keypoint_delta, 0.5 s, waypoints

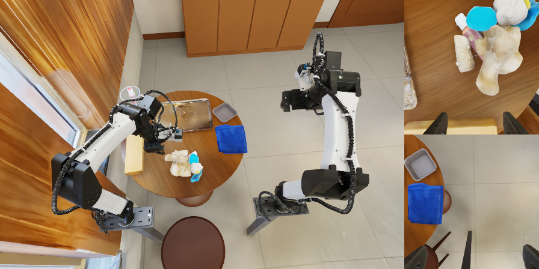R 318 591 493, -4 88 47, 100 1 7, 94. L -178 745 415, 25 97 5, 4 4 -100, 54. Camera 900, -2 85 53, 100 3 0

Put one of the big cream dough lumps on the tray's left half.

L519521500482498474522502480
